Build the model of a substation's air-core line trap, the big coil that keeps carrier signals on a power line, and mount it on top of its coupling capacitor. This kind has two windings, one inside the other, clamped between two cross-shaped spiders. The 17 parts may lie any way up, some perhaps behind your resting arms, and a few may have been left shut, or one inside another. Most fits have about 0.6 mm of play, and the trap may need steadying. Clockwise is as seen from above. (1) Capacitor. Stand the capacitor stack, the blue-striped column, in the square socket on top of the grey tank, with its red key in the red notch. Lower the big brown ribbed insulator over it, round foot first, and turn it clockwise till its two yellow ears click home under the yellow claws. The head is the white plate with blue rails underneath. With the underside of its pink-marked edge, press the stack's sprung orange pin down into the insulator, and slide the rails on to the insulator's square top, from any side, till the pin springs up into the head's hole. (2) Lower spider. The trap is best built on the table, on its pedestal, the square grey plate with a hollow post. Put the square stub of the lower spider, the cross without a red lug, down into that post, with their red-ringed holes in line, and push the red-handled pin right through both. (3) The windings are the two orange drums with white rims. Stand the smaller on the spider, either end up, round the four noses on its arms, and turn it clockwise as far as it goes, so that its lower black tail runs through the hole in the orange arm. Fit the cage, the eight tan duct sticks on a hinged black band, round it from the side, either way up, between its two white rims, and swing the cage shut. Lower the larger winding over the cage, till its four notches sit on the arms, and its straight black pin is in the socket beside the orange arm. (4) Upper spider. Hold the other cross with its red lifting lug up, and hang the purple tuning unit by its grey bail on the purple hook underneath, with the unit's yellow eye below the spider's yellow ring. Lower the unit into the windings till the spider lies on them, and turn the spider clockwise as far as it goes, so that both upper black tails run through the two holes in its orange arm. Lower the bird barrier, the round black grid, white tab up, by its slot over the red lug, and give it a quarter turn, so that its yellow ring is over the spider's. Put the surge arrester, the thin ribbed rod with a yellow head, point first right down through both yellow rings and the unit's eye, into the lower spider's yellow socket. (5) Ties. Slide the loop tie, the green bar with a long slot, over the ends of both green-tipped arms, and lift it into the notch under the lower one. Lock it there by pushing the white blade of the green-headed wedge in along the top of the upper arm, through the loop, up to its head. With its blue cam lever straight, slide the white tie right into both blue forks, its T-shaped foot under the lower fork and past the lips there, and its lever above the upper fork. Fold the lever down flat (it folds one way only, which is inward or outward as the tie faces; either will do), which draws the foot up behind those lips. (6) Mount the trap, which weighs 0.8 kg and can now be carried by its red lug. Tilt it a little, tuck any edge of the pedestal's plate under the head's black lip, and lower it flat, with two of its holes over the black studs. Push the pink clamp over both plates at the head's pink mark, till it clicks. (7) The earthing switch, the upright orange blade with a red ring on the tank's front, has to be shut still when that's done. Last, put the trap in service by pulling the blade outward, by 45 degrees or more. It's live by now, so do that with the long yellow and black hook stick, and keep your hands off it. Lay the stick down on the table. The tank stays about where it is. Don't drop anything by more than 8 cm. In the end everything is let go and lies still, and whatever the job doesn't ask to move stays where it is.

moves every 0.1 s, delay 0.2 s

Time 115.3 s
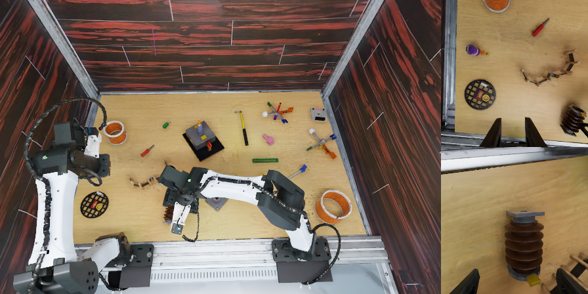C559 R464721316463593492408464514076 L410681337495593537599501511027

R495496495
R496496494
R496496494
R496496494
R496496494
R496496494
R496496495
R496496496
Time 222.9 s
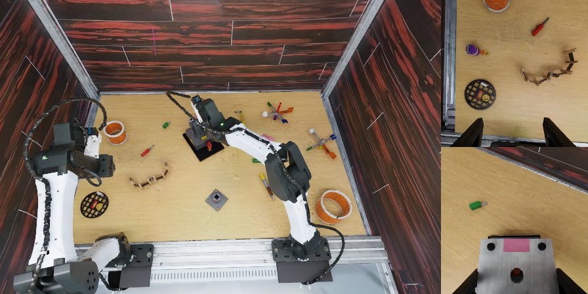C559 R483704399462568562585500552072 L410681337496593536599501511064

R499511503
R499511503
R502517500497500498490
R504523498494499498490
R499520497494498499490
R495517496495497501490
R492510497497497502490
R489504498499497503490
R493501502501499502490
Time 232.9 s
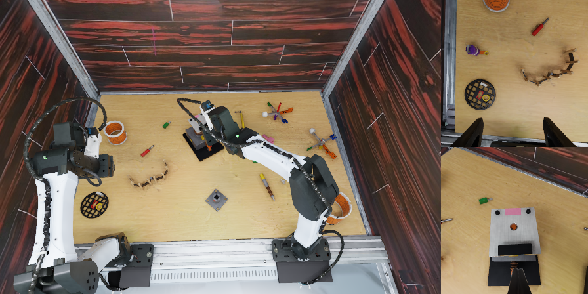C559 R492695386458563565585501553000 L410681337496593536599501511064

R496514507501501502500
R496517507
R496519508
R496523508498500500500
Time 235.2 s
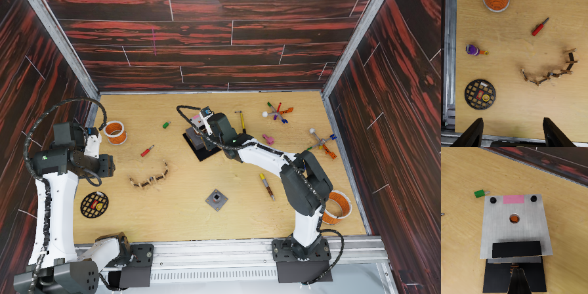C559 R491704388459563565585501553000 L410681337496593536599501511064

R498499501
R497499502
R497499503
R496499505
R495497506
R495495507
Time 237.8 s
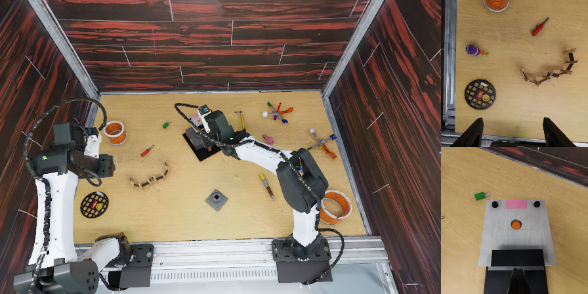C559 R489704390458564565585501553000 L410681337496593536599501511064

R499497503
R499497503
R499497503
R500500500500500500500
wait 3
R503502493498500499500
R507505486497500497500
R509497483497500497500
R511489480497499497500
R511480473496498497540
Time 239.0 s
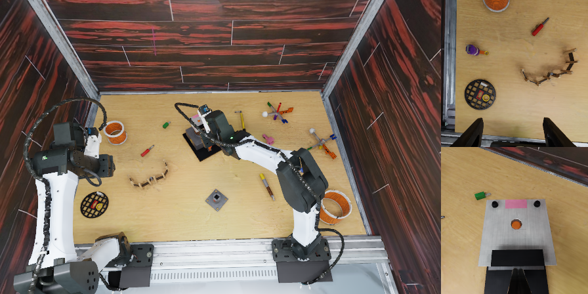C559 R489705390458565564584502553000 L410681337496593536599501511064

R511473466496497497540
R508483454493495495529
R506498446489494492505
R504512439486492490500
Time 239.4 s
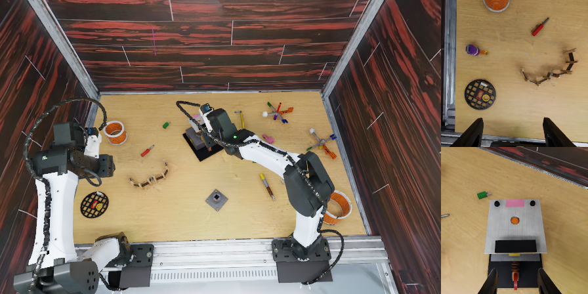C559 R491698387458565563584502554040 L410681337496593536599501511064

R508523437484492488500
R513525438484493487500
R514522438485493488500
R513515452488495491500
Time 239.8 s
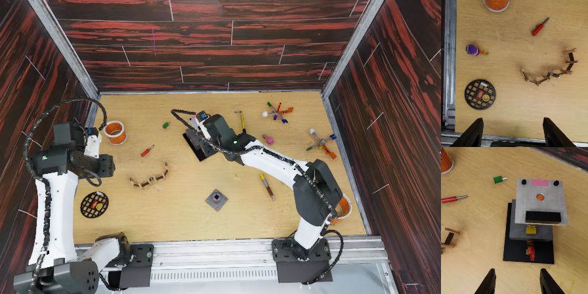C559 R490698373458573554580502560043 L410681337496593536599501511064

R515515452489494490500
R518517450488494489500
R520520443487493488500
R521521439486492487500
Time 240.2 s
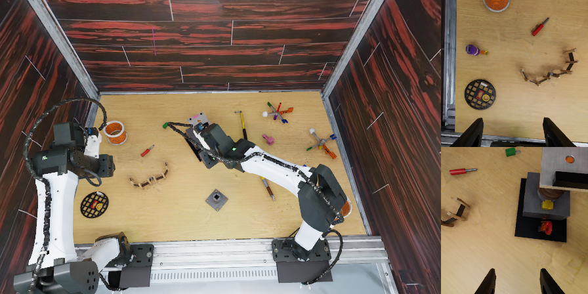C559 R490702362460580545577502564043 L410681337496593536599501511064

R524521439486492486500
R527521440486492486500
R530523440486492485500
R531522444487493485500
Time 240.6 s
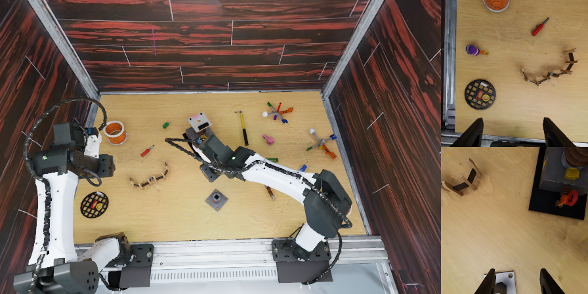C559 R493706348464587534572502569043 L410681337496593536599501511064

R531521449488494486500
R528517459490495488500
R526517465492496489500
R524517470493497490500
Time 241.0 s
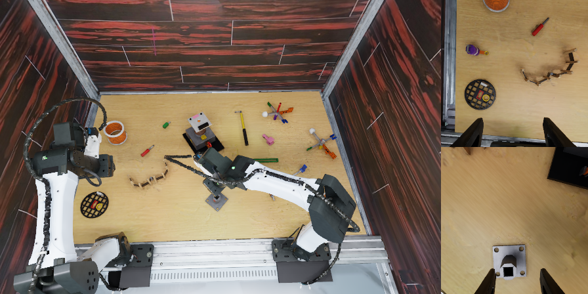C559 R497711336470592524567502574043 L410681337496593536599501511064

R523518472493497491500
R522516474494497491500
R521513476495497492500
R519513480495498493500
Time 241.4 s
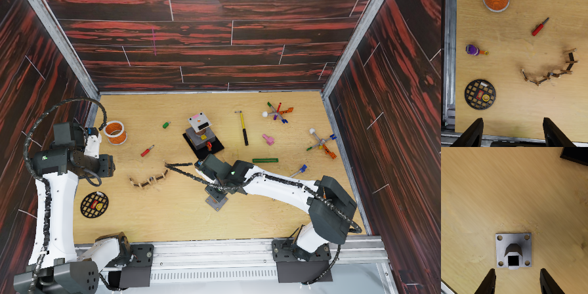C559 R499715331474594520566502575043 L410681337496593536599501511064

R518513484496498493500
R516514487496499494500
R515515489497499494500
R515514489497499494500
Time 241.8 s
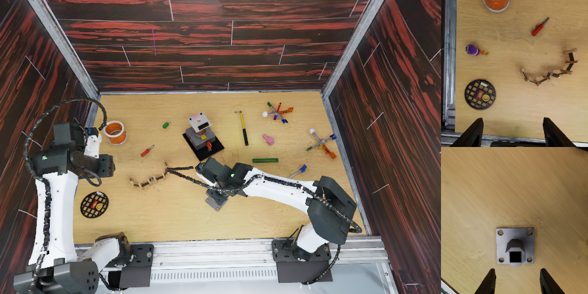C559 R500717330476595519565502576043 L410681337496593536599501511064

R515513488496499494500
R515512488496499494500
R515513487496499494500
R515513486496498493500
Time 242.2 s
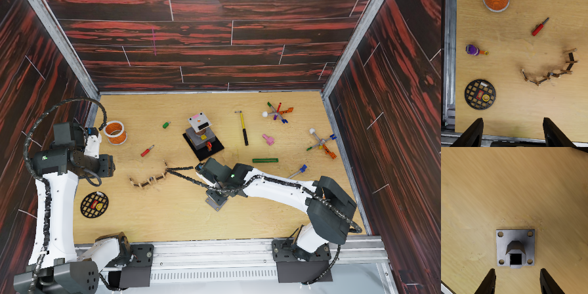C559 R500717330475595519565502576043 L410681337496593536599501511064

R516513486496498493500
R516513487496499493500
R516513487496499493500
R516513487496499493500
R516513486496499493500
R517513486496499493500
R515510489496499494500
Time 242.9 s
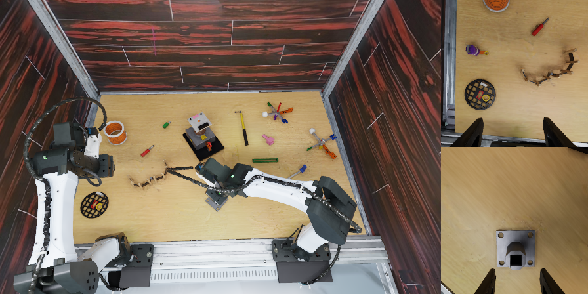C559 R500717330475595519565502576043 L410681337496593536599501511064

R512507490497499495500
R512507490497499495500
R512507490497499495500
R512507490497499495500
R512507490497499495500
R512507490497499495500
R512507490497499495500
R512507490497499495500
R511505491497499495500
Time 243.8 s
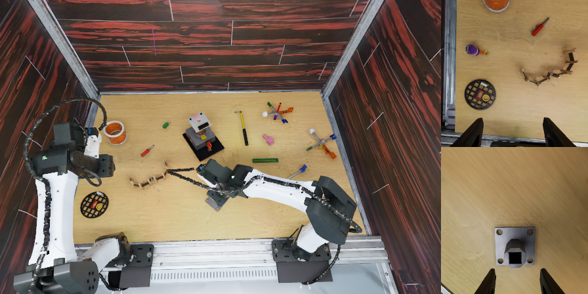C559 R501719329476595518565502576043 L410681337496593536599501511064

R508503493498499496500
R504500496
R503500497
R502499498
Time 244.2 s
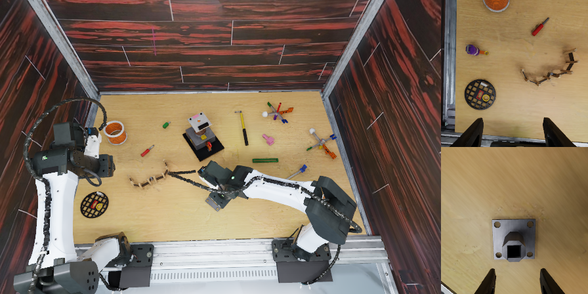C559 R503720327480597516565501576043 L410681337496593536599501511064

R502499498
R501499498
R499509499
R496517500
R496517501
R495518504
R494514506
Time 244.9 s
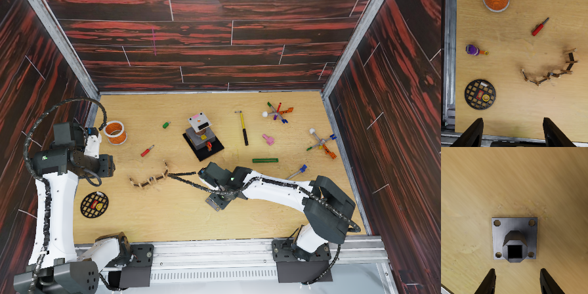C559 R503723327481597515565501576043 L410681337496593536599501511064

R493514507
R495511505
R495509505
R496508504
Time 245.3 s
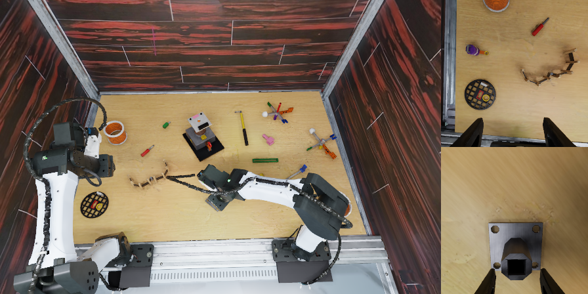C559 R502728327482597515565501576043 L410681337496593536599501511064

R496510504
R497511503
R497510504
R497508504
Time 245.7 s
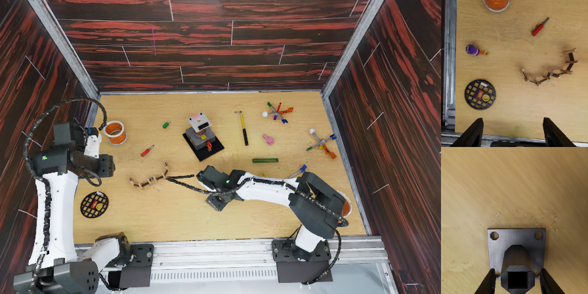C559 R502730328481597515565501576043 L410681337496593536599501511064

R497506504
R498504502
R498503502501500500460
R499502502501500500460
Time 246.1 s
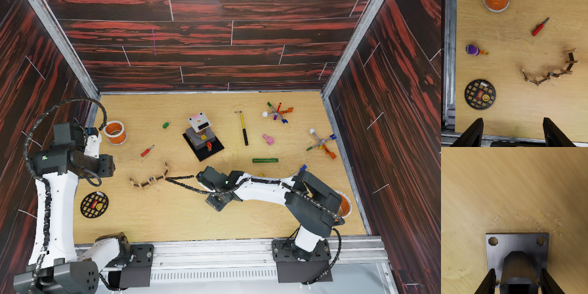C559 R501732328481597515565501576043 L410681337496593536599501511064

R500503502501500500473
R500502502501500500473
R500503502501500500473
R500503502
R500502502
R500502502
R500503502
R500503502
R500503502
R500502502
R500502503
R500502502
R500502502
R500502502
R500502503
R500502502
R500502502
R500503502
R500502502
R499502501
R500498501
R500494500
R501489501
R501483500
R504474500
R506465500500500500490
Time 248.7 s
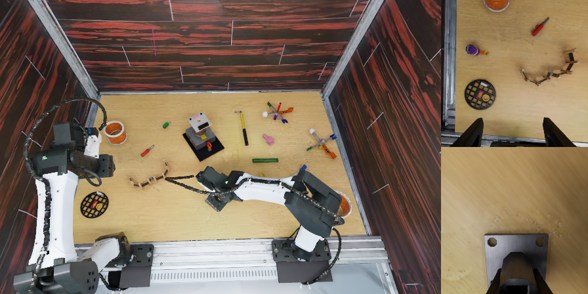C559 R501732328481597515565501576028 L410681337496593536599501511064

R518466499501502501490
R527471497502502503490
R531480496502502502490
R536491492500502500490
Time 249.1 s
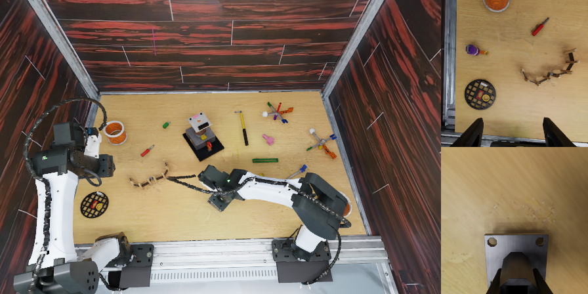C559 R504727327483597515565500576028 L410681337496593536599501511064

R531495491
R528496492500501501490
R517492496
R508497499
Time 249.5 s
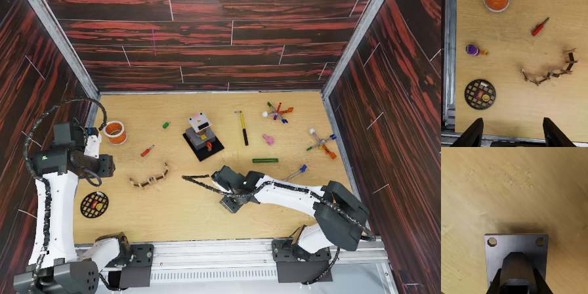C559 R516726324484598515568500573028 L410681337496593536599501511064

R503502500502498502490
R503505500502498502490
R499503503502498503490
R495500506503499504490
